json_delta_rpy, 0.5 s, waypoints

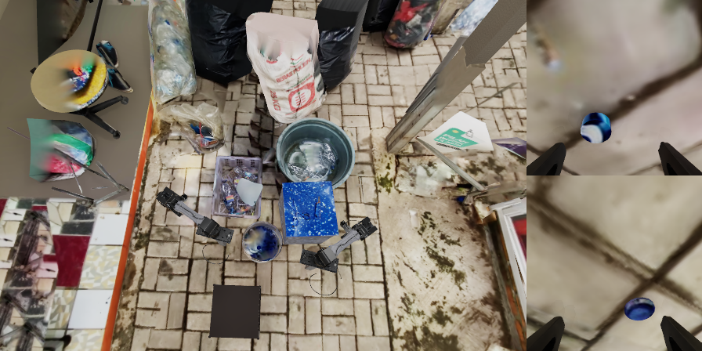R 274 -544 -420, 1 1 -100, 74 -67 0, 91. L 130 690 -374, -2 -5 -100, -36 -93 6, 88. Camera -233 -45 1748, 35 9 -93, 26 -97 0

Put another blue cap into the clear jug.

{"right": {"position": {"x": -0.6, "y": -0.5, "z": 0.0}, "rotation": {"roll": 0.5, "pitch": 0.0, "yaw": 0.3}}, "left": {"position": {"x": 9.1, "y": 4.6, "z": -2.0}, "rotation": {"roll": 2.3, "pitch": -0.6, "yaw": 0.0}, "grip": 0.97}}
